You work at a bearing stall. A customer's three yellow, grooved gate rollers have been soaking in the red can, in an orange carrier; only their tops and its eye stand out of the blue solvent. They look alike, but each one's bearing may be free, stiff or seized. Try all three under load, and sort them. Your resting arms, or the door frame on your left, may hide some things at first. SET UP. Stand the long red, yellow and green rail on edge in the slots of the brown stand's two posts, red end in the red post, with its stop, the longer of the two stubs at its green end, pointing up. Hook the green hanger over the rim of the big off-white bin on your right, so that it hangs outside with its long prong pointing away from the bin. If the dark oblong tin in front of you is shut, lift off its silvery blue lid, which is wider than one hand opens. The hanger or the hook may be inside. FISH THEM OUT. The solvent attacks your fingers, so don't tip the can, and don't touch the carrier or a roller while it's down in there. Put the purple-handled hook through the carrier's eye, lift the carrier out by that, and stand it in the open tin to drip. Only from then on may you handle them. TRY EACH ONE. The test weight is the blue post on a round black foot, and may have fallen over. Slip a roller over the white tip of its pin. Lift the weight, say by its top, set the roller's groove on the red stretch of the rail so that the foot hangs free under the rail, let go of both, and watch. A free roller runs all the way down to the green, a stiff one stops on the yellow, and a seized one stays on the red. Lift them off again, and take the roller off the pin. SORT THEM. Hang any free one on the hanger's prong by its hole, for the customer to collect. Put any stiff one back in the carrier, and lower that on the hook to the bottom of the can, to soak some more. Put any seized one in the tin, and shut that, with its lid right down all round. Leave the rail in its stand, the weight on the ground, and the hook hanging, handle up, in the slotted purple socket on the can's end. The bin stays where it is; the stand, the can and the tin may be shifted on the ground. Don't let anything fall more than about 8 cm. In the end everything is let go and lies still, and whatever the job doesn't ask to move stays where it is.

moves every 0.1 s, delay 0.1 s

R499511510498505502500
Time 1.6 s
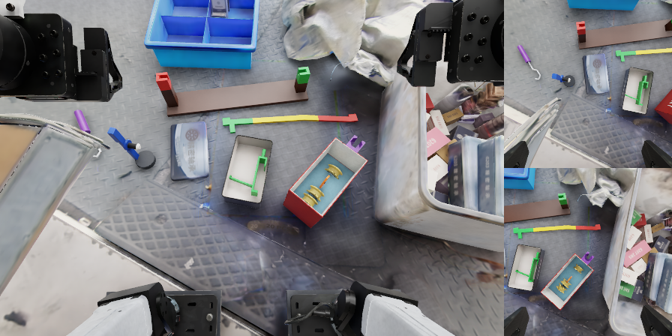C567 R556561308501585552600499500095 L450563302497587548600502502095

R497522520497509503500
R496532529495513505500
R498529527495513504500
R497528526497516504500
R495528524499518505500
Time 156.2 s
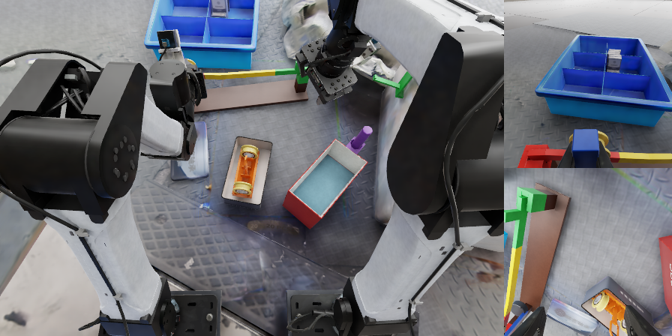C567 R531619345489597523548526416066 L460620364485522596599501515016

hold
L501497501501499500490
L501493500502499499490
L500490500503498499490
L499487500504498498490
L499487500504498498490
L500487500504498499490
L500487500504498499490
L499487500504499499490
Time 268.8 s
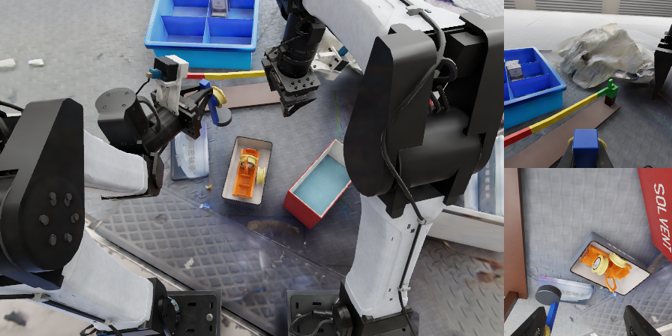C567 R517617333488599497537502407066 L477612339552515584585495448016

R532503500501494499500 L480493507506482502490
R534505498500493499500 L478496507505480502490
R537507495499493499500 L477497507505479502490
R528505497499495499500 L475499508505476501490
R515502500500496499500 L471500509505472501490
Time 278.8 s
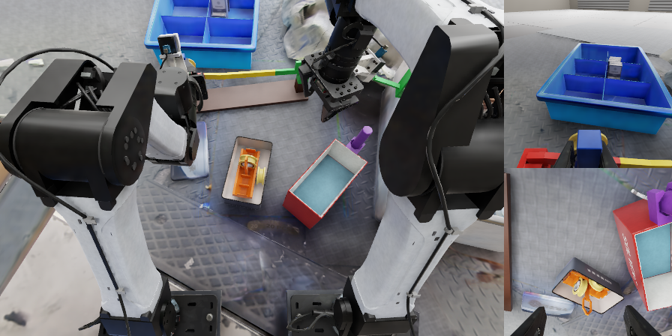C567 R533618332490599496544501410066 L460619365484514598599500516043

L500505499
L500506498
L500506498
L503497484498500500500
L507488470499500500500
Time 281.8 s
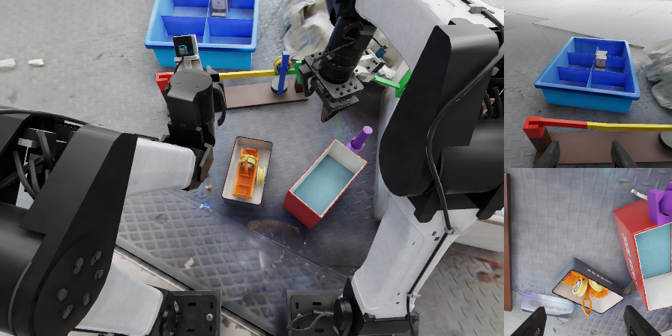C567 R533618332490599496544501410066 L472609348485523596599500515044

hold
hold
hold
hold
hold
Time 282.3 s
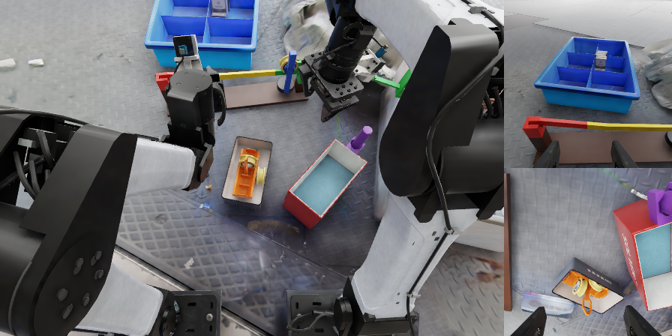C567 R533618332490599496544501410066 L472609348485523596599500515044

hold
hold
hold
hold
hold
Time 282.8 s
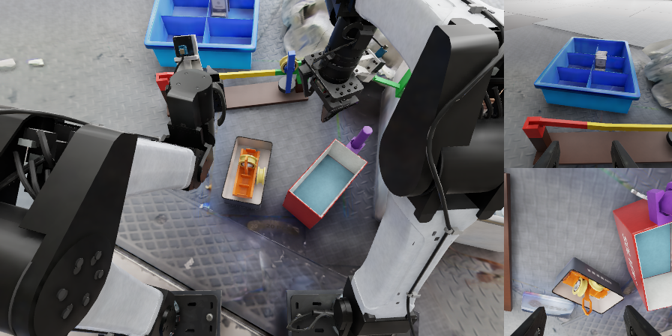C567 R533618332490599496544501410066 L472609348485523596599500515044

hold
hold
hold
hold
hold
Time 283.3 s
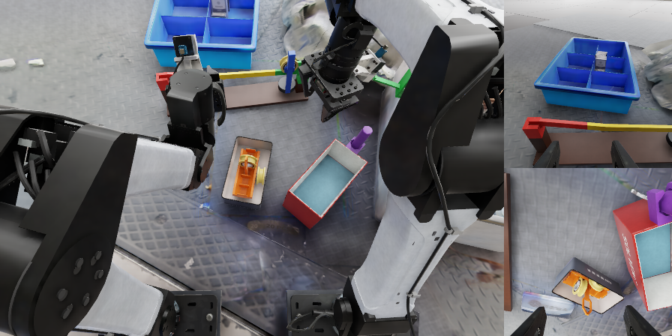C567 R533618332490599496544501410066 L472609348485523596599500515044

hold
hold
hold
hold
hold
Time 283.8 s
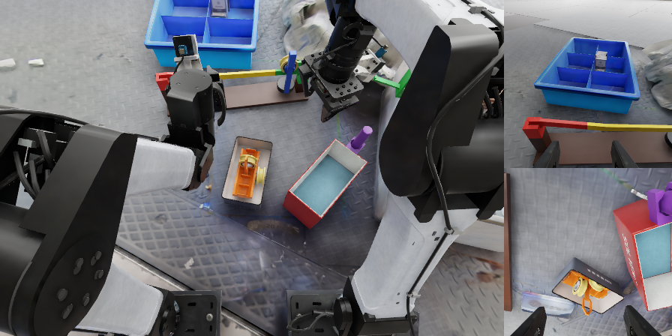C567 R533618332490599496544501410066 L472609348485523596599500515044

hold
hold
hold
hold
hold
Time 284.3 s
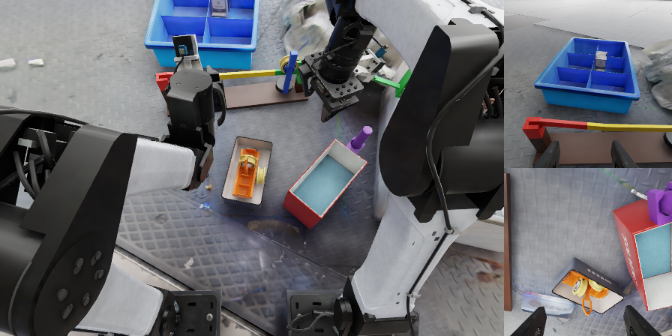C567 R533618332490599496544501410066 L472609348485523596599500515044

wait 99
R508494495502492499500
R516487489503485497500
R521482485505478496500
R525477486507476496500
R526476486508474495500
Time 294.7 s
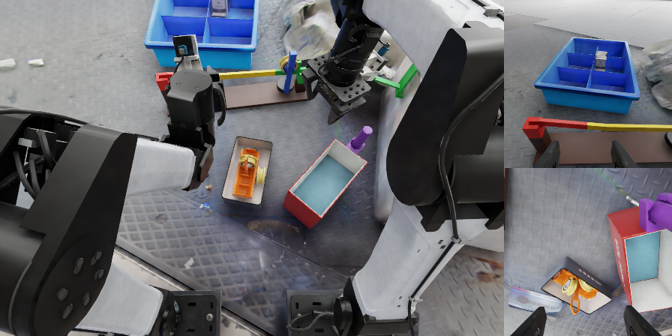C567 R536616329491600497555502417066 L472609348485523596599500515044

R525479486507473495500
R524482485506472495500
R524482486506471495500
R522483487506473495500 L514503505501500500500
R520484488505475495500 L528506510502500499500
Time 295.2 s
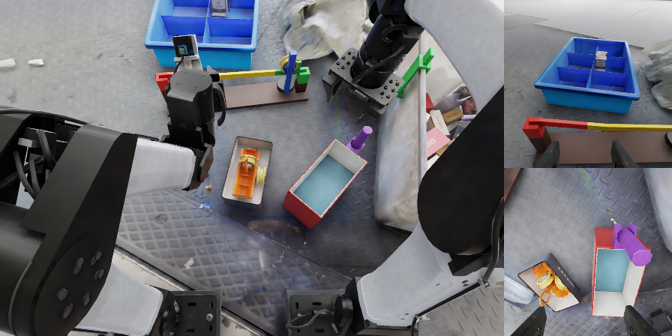C567 R545609324495600503577506437066 L472609348485523596599500516044

R517486490505478495500 L535506513503500499500
R516487490504479496500 L540502514505499498500
R516488489504479496500 L537498513507497498500
R516488490504481497500 L535499512507496498500
R515487489504481497500 L536502510506496498500
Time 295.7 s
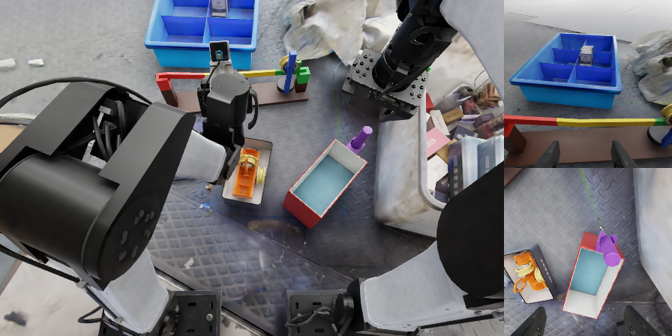C567 R551604320497600508591506458066 L487615352488524596599501512044

R514487489504480497500 L536503510506496498500
R513488489503480497500 L536503510505496498500
R512488489504480498500 L536506509504497498500
R511488490504480499500 L536508509503497499500
R511488491505480499500 L537511508502496499500
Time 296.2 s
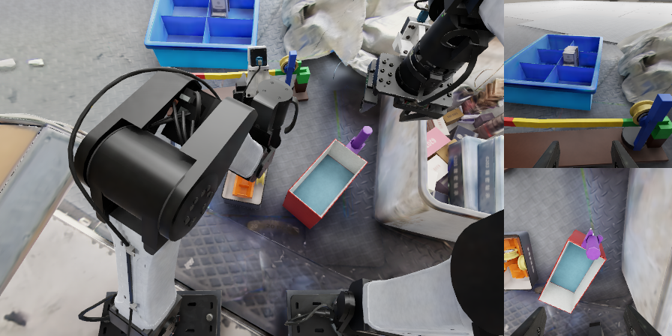C567 R557599316497599511598505478066 L503620356488520597599501512044

R506490494504485500500 L526507505502496500500
R506491495505485500500 L526508505501497500500
R506491496505485500500 L525509505501497500500
R508491496505485499500 L527510507501497500500
R507490497505486499500 L526512504
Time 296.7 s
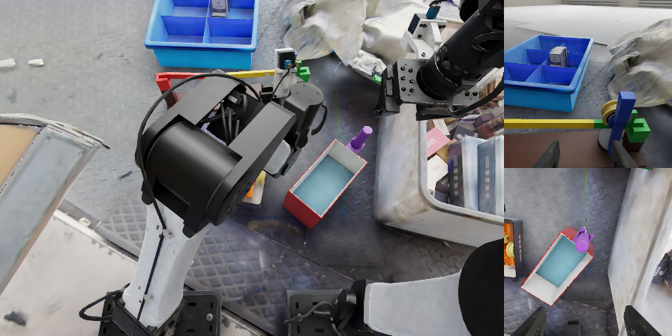C567 R561596314497599514600504496066 L516623359487517598599500513044

R503493499504489500500 L517509501
R503493500504490500500 L512505505
R504493500504490500500 L508502508
R505492500505491500500 L510501510501498500500
R504491500505491500500 L508503508
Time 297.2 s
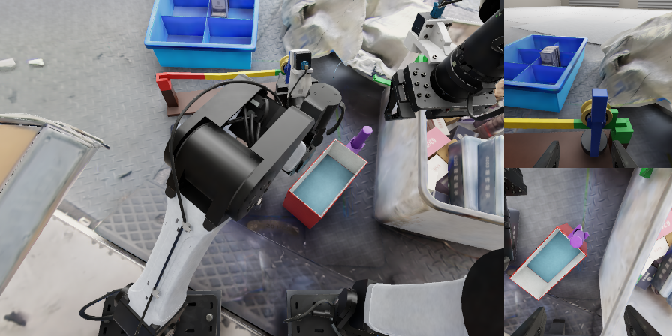C567 R565594312497599516600502508066 L523625362487516598599499514044

R503490501505492500500 L507505506
R503491501505492500500 L506504506
R503491502505493500500 L507502507
R503490502505493500500 L507502507
R501490503505495500500 L506504504
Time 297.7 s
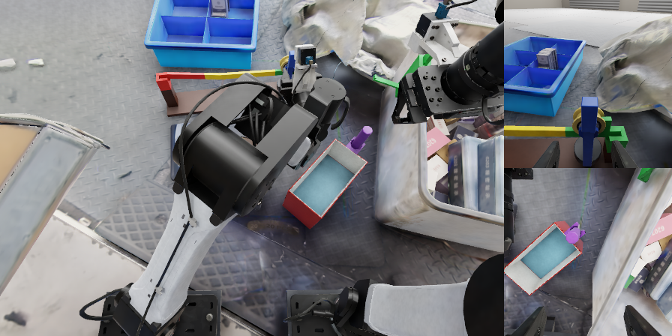C567 R567593311497599517599501516066 L525625365486515598599498514044

R500491504505496500500 L503505502
R499491505505497500500 L502505500
R500491505505498500500 L502504500
R500492505505499501500 L502504500
R500492505505499501500 L502503500
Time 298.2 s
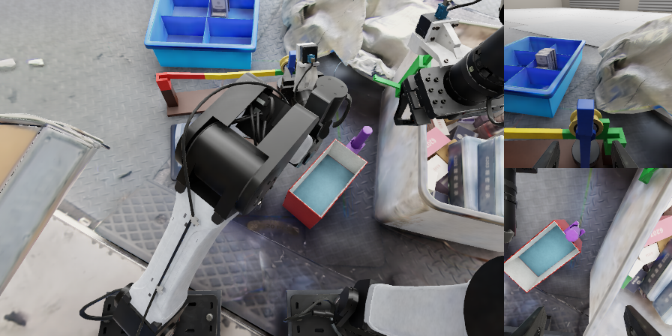C567 R567593311496598517598501518066 L525625365486516598599499514044

R500492505504499500500 L502503500
R500494505503499500500 L502502499
R500497504 L501501499
hold
hold
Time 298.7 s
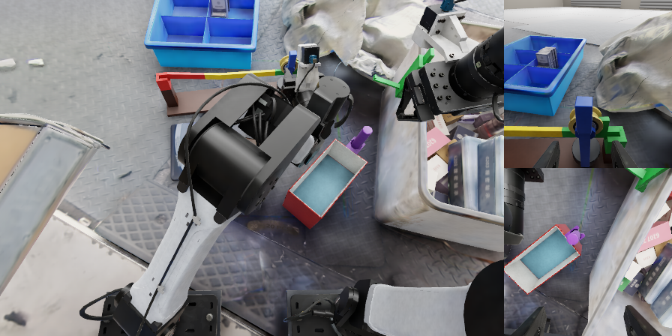C567 R567591312495598520598501519066 L526626365485516598599500515044

hold
L497503512
L494506524
L496506521
L493504520
L494501517500500501500
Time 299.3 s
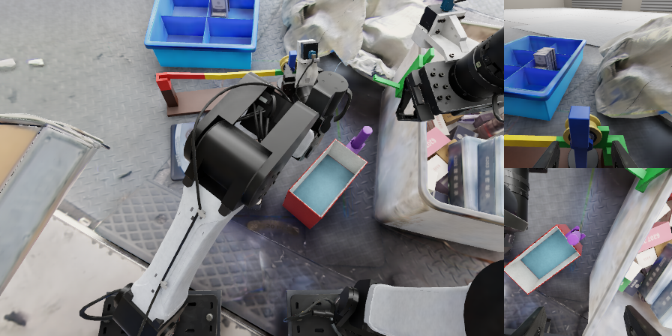C567 R567591312495598520598501519066 L525628370484516597599499517044

L499499516
L498500514
L497502509
L497502506
L497502504
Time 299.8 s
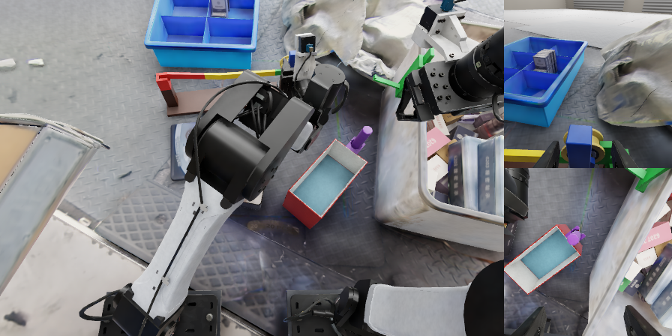C567 R567591312495598520598501519066 L525627374483515597599499517044

L498501503
L498501503
L498501503
L498501503499501501460
L498500502499501500460
L500500501500501500478
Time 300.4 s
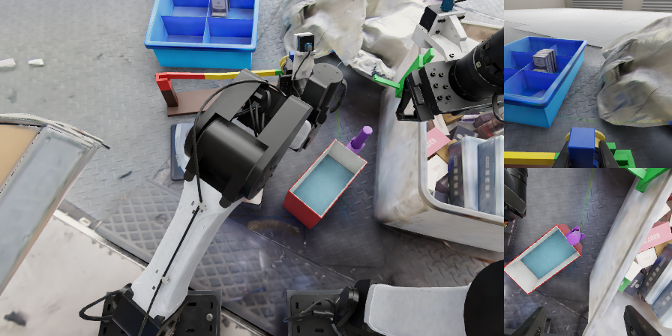C567 R567591312495598520598501519066 L524628375484516597599500516016

L500499501500501500485
L500499501500500500485
L500499501500500500485
L496491500
L492482500
L490476500
L488471500
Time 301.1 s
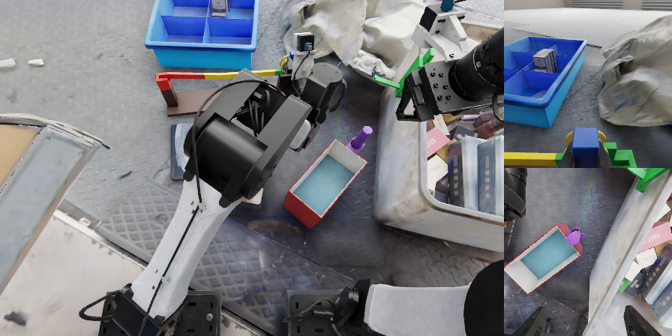C567 R567591312495598520598501519066 L524628375485516597599501515016

L490472500
L494472500503498498490
L496473499504498498490
L497473499505498497490
L497473499505498497490
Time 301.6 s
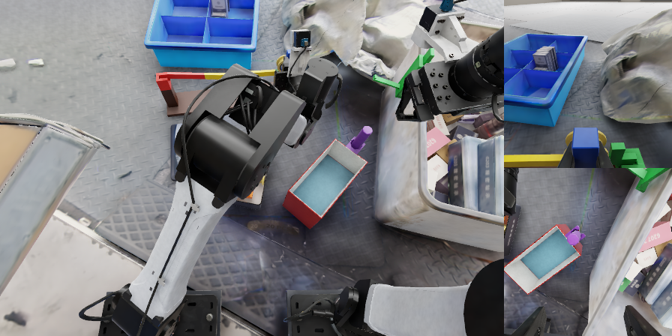C567 R567591312495598520598501519066 L522627375485520597599503514016

L497473499505498497490
L498473500505498497490
L500474501506498497490
L501477502506498497490
L501483501505498497490
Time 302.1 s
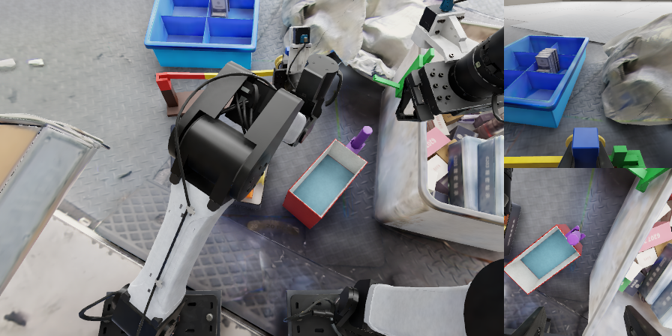C567 R567591312495598520598501519066 L521624375484519597599503515016

L501487501504499497490
L502489501504500497490
L503490501504500498490
L503492501503500498490
L502495501
